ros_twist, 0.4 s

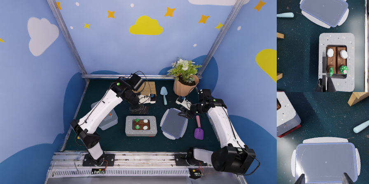R 259 -243 204, 30 48 -82, 85 -52 0, 47. L 237 27 294, 9 -47 -88, -100 -1 -10, 4. Camera -121 65 880, 63 -2 -78, -1 -100 2

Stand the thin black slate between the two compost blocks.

right_twist: {linear: {x: 0.000, y: 0.000, z: 0.000}, angular: {x: 0.00, y: 0.00, z: 0.00}}
right_gripper: {position: 0.047}
left_twist: {linear: {x: -0.019, y: -0.007, z: -0.025}, angular: {x: 0.01, y: 0.07, z: 0.00}}
left_gripper: {position: 0.000}
